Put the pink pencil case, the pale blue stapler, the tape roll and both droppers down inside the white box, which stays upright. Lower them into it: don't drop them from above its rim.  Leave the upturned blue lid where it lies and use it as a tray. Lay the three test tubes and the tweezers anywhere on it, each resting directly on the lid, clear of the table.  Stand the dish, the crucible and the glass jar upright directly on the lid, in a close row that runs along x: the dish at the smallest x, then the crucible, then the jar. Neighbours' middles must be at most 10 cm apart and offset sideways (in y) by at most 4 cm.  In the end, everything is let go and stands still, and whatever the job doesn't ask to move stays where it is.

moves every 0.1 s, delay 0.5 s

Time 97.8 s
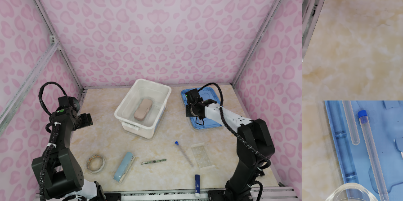C551 R561699390513583554599491489045 L403689364486591539594500534084

R518480546509496505490
R519480547510496505490
R520480546510496505490
R520481545510496505490
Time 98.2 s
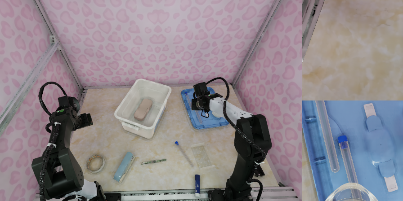C551 R571699401513583554599492487045 L403689364486591539594500534084

R521481546510496504490
R521483545510496504490
R522485544510496504490
R521491542509496504490
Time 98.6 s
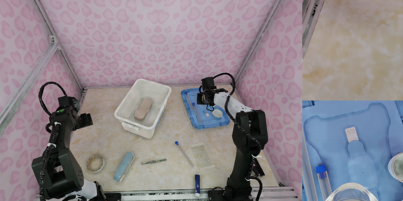C551 R580700411513582555599494486045 L403689364486591539594500534084

R520495541509496504490
R510492531508495504490
R502497524508495504490
R497498520508495503490
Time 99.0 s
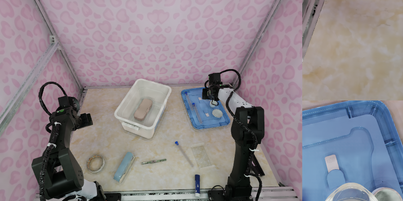C551 R591701422513581558599495485045 L403689364486591539594500534084

R496499522509496503490
R495496520509496503490
R494498518509496503490
R493496516509496503490
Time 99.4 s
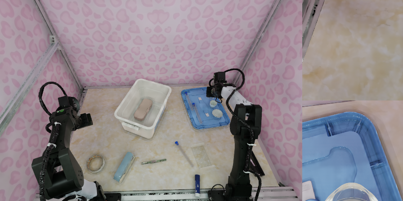C551 R599707428512581557599496484045 L403689364486591539594500534084

R493497515509496503490
R493497515508497503490
R493497515508497503490
R494497514507497503490
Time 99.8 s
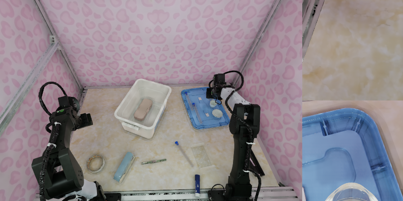C551 R599711430512581558599496485045 L403689364486591539594500534084

R494499513507497503490
R494501511506497503490
R494501510505497503490
R494501508504497503490
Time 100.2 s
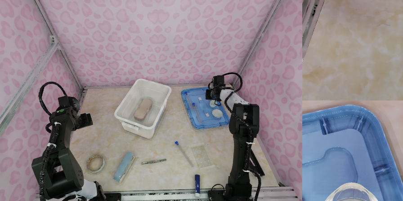C551 R599714430511580559599497485045 L403689364486591539594500534084

R493501507503497503490
R493501507503497503490
R493501506503497503490
R494501506503497503490
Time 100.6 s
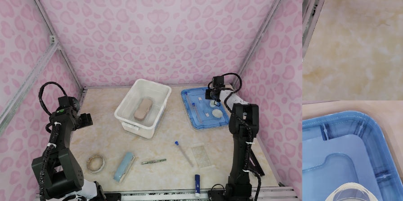C551 R599714432512578562599497485045 L403689364486591539594500534084

R494501505502497503490
R495501504501498502490
R497501502
R498501501
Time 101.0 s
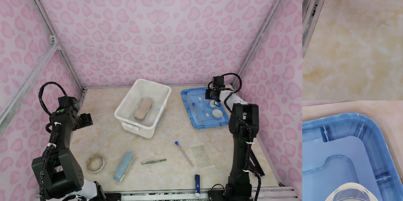C551 R598714432511577563599497486045 L403689364486591539594500534084

hold
hold
hold
R500501500499500500516 L499500500500500500488
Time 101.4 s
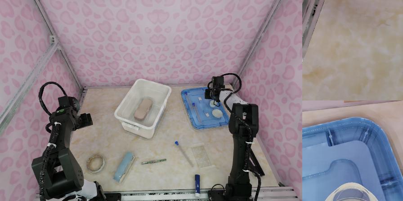C551 R597714434509576564599499487045 L403689364486591539594500534084

R500501499499500500516 L499500500500500500488
R500501499499500500515 L500500500500500500493
R501494500
R502487503503500500500
R502485504504500499500
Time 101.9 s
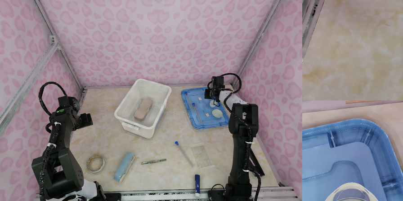C551 R597714434508576565599500487045 L403689364486591539594500534079

R501471503504500499500 L508499493499503501500
R502456503504500499500 L516498486498505501500
R501456503504500500500 L514497486498505501500
R501445499504500500500 L520495483498508501500
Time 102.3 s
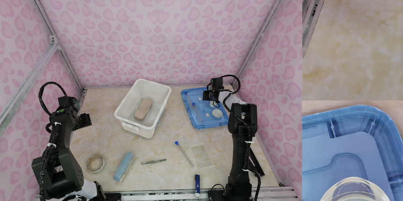C551 R597718433507578562599500488060 L403689364486591539594500534073

R499439493504500499500 L524496480498510501500
R499444492504500499500 L523499480497509501500
R495445484504498499500 L526498477496511501500
R493449476503497499500 L528497476496512501500
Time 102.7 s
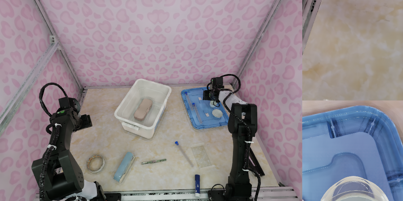C551 R597715433507579561599500488060 L405689361487591539595500532073

R487458465500496499500 L533499470495514501500
R481467459499495499500 L535499467495514501500
R476478456498494499500 L534499466495514501500
R474485456497493499500 L533500466495514501500
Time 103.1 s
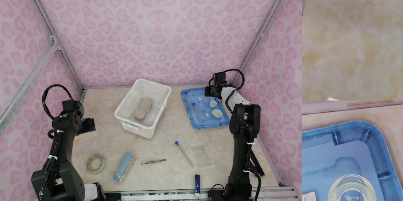C551 R597704432507578562599500488060 L412687355489591539597501524073

R476488456497493499500 L532501465494514501500
R478488457498493499500 L531501464494514501500
R478488457499494499500 L530501464494514502500
R478489457499494499500 L529501463494514502500
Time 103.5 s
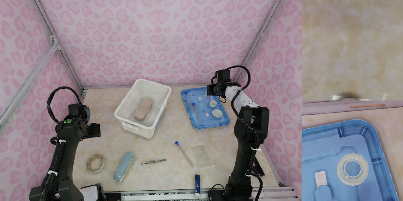C551 R594694421506578562600499492060 L422685347494592539599502510073

R477490457499493499500 L528502463494513502500
R477492457499493499500 L526502462493512501500
R478494456499494499500 L525503462493512501500
R479496455499494499500 L524503462493511501500
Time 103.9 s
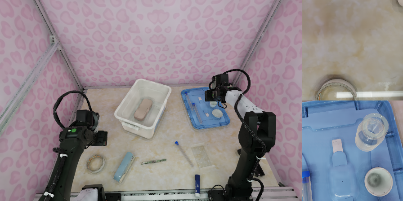C551 R587693408503581558600497498060 L434684337500593537600503493073

R479497455498494500500 L520503465494510502500
R481498455498494500500 L517503469494508502500
R481499456498494499500 L511503474495506502500
R481501454498494499500 L509503478495504502500
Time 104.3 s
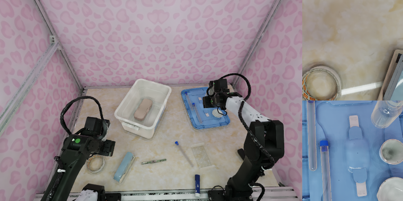C551 R580692395500582557600497505060 L444682326507594535597502475073

R481502454498494499500 L506503482496503502500
R483502453498495499500 L505503485496502502500
R484503454497496499500 L503502488497502502500
R485504454497497499500 L502502490498501502500
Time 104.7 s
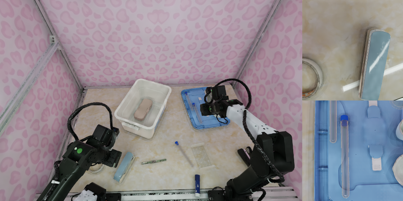C551 R573691382496583556599497513060 L452682316513594531592501460073

R487506454497497499500 L501501492498501502500
R488507452497497499500 L501501493
R489507452497497499500 L499501496
R489507453497497499500 L498501498
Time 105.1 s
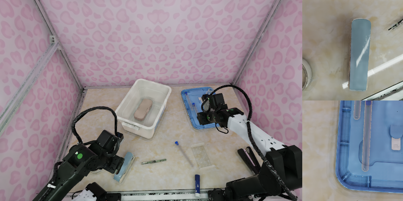C551 R566690369490584554598497522060 L456682311515595528589499454073

R490508454497497498500 L497501500
R491510454496497498500 L497501500
R492511454496497498500 L497501500
R493511453496498498500 L497501500
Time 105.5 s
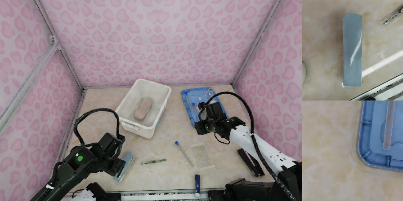C551 R559690356486584552596498530060 L457682309516595526588498452073

R495511456497498498500 L498501500
R498511462497499498500
R501511469497501498500
R505510480497503497500
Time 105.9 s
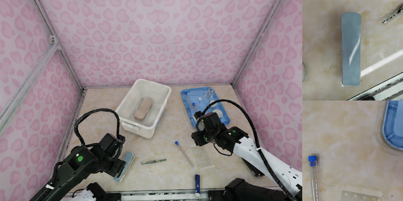C551 R552690342480584550592499538060 L457682309516595526588498453073

R506510484498503497500
R506510486499503497500
R505509485499501498500
R506509486
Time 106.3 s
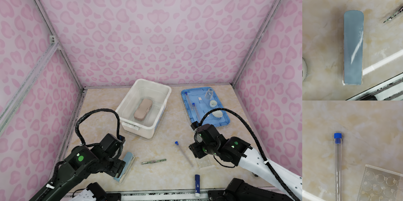C551 R548691330475585547589501545060 L456682308514596526589500454073

R506508489499502497500
R506509489499502497500
R506509489499502497500
R506509490500502497500
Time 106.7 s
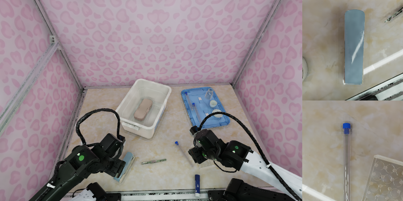C551 R546691325474586545588502547060 L456682308513596526589500454073

R507508492500502497500
R508508496500503497500
R509508498500503497500
R509508499500503497500
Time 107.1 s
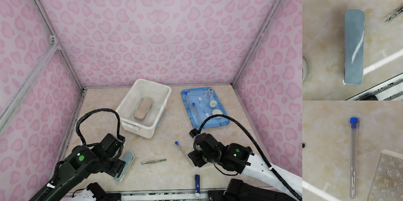C551 R545692322473586544588503548060 L456682308513596526589500454073

R509508499500503497500
R509508499500503497500
R507506499500502497500
R505503500
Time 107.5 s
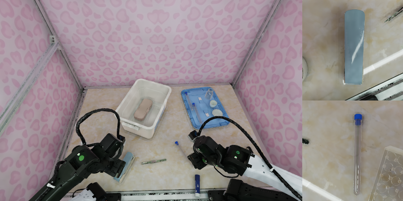C551 R545692321473586543587503549060 L456682308513596526589500454073

R502501500
hold
hold
hold
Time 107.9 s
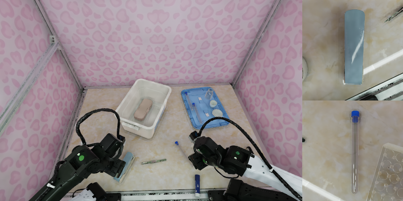C551 R546693320475587544588501547060 L456682308513596526589500454073

hold
R496505506500500500466 L502507503
R492509513500500500466 L504515506500501500500
R486515523501500500482 L506526511
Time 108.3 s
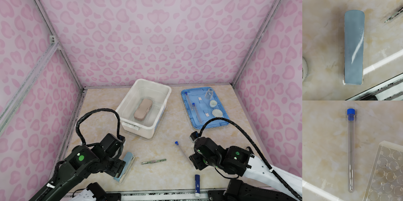C551 R547694320477587544589500546060 L456682309514596526589500454073

R481517530 L507536513
R477517534502498503500 L508540515500502500500
R475516534502497504500 L510539516501502498500
R473515535503497506500 L510538516502502497500
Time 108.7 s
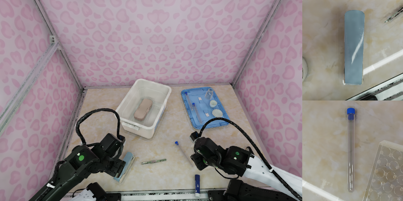C551 R547695321477587544589500546026 L457682309514595526589500454073

R472517534503496506500 L510538515502503497500
R473519533503496506500 L509538513502502497500
R475521531503496506500 L508539511502502497500
R480513523503496506500 L507527509502502497500
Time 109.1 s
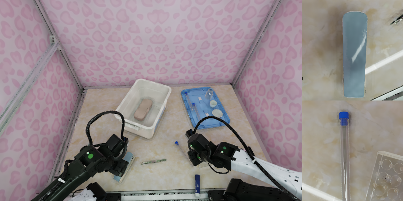C551 R544702329482589543590497544026 L458693312512596524588501453073

R483513518503497506500 L505525507503501497500
R485513515503497506500 L505523506503501496500
R487518514502497504500 L502527502502501497500
R490514511501497504500 L501520501
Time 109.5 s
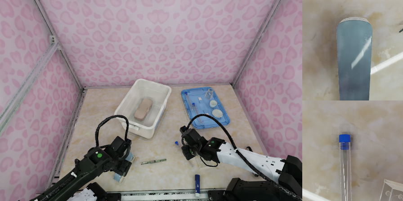C551 R539710337482588543590497544026 L460705315512597523588501452073

R490510509501497504500 L501517502
R491507508502498505500 L501515502
R492509506501498504500 L500518500
R493510504500498503500 L499517499
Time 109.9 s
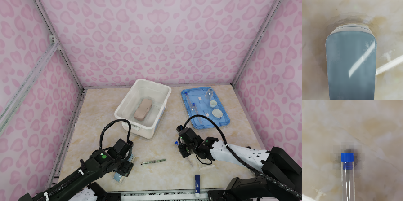C551 R537716341480588544589497545026 L460712316513596524587500451073

R493509504500498503500 L499516499
R493508504500498503500 L499515499
R494509504500498503500 L499516498
R494508504500498503500 L499513498
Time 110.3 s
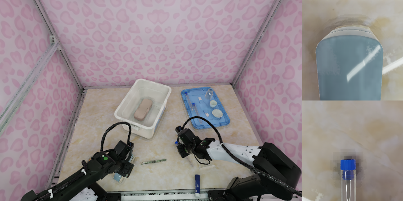C551 R536719342479587545589498545026 L461716316514596525587500451073

R495505504500498503500 L499510498
R495503504500498503500 L499507498
R495501504500498503500 L498507497
R495501503500498503500 L497508496
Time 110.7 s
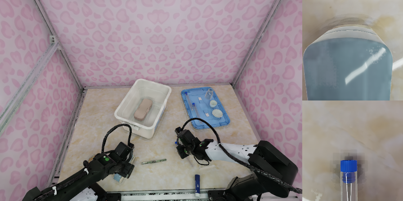C551 R536721342479587545589498545026 L461719317514596525587500451073

R495502502500498502500 L497508496
R496502502 L497506496
R497502501 L499503499
hold
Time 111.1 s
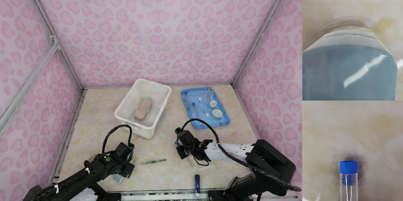C551 R536722342479587545589498545026 L461720317515595526587500451073

hold
hold
hold
hold
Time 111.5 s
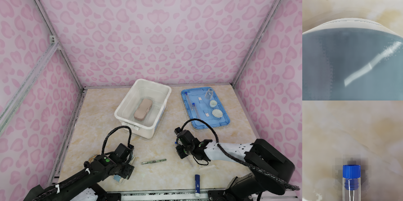C551 R535723343477587545588500547026 L461722316514596525587499451073

R500500500500500500474 L500500499500499501460
R501500500500500500474 L500500499500499501460
R500500500500500500487 L500500500500499501460
R500500500500500500487 L499500500500499501463
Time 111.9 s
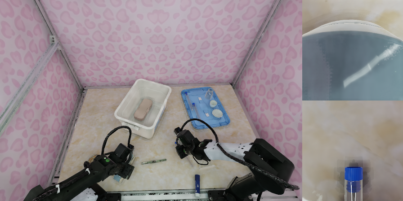C551 R535723343476586545588500547026 L461722316515596525587499451073

R500500500500500500487 L499500500500499501463
L499499500500499501463
hold
hold
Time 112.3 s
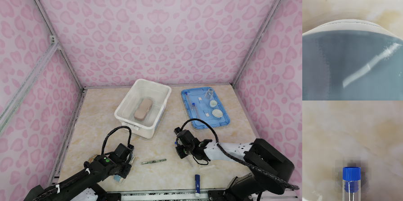C551 R535723343476586545588500547014 L461722316515596525587499451038

hold
hold
R499486501499501500490 L500483500
R499473502 L499467500
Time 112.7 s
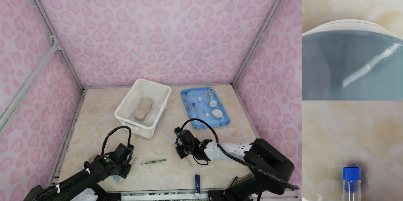C551 R535723343476586545588500547014 L461722316515596525587500451038

R498460513499504500490 L506447503500501499490
R497450524500506501490 L513434508502501496490
R500456528500506501490 L517438509501502496490
R505469523499505500490 L517449506500502497490
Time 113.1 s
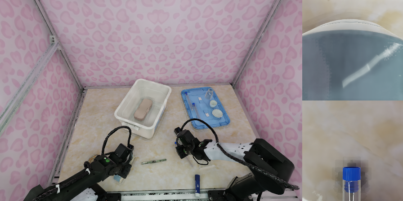C551 R535723343476586545588500547014 L460722316514596525588500452038

R509483515496504498490 L517459503498502497490
R509489514496503497490 L519461505498502497490
R508489518497502498490 L521458509499502495490
R507487520498502499490 L524457512501502494490
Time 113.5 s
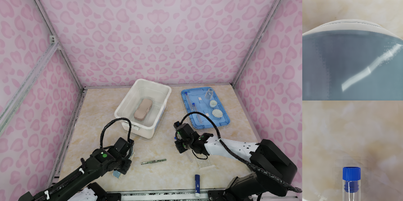C551 R533711351477585547590501543014 L464704319516595527587499451038

R507486522 L525458515501502493490
R507487523499502499490 L526460516500502493490
R506489521 L524463517500502494490
R508490525498502499490 L524465521501501494490
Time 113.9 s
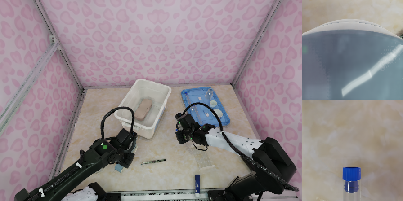C551 R536707357480586546592500538014 L468692321516596525586499449038

R510489529 L523466524501501494490
R512489533499502499490 L523469530500501494490
R513489534499502499490 L522472534500500493490
R512491532499502499490 L519478537500500494490
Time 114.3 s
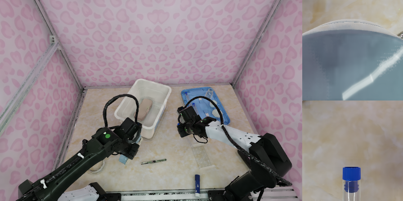C551 R539704364482587547594500535014 L475681327519595525586496449038

R512492533 L518481538500501494490
R513493532499502500490 L518483539499501494490
R513493532 L517484541499501494490
R513494532499502500490 L516486541500501494490
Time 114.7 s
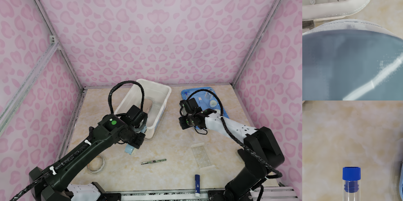C551 R543702375485587547595500531014 L482673335521595524586494450038

R513494533 L516488541500502494490
R513495533499502500490 L515491540500502494490
R513495532 L515492541500502494490
R513496531499502500490 L513497541499501494490
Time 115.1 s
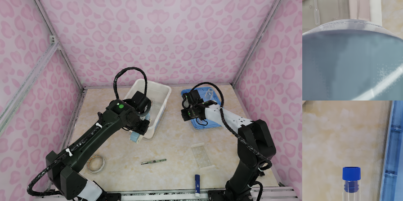C551 R548701386487587547596500528014 L486670348522595522588491453038

R513497531 L512499540499501494490
R514498531500502500490 L510506538499501494490
R514499531 L509511535498501494490
R515499531500502500490 L507518529498502495490
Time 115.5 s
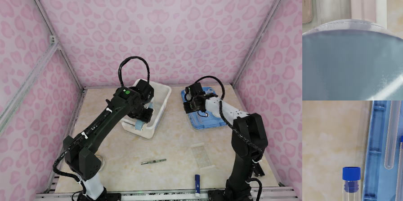C551 R553701398489587548597499524014 L490670361523595521588489455038

R515499532 L506522526498502495490
R514501531500502500490 L505526521498502495490
R515503530499502501490 L505528522499502494490
R514507529499502501490 L504531520499502494490
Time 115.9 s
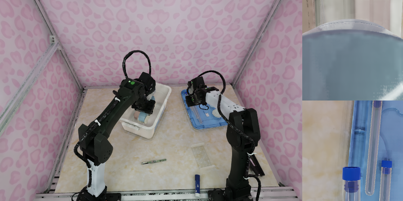C551 R558702409490587549598499521014 L493675373523596518589486457038

R514509528 L503536517499502494490
R514513526499502500490 L504539514498502495490
R513515525 L505539514499502495490
R510519520498501500490 L507536514501502494490
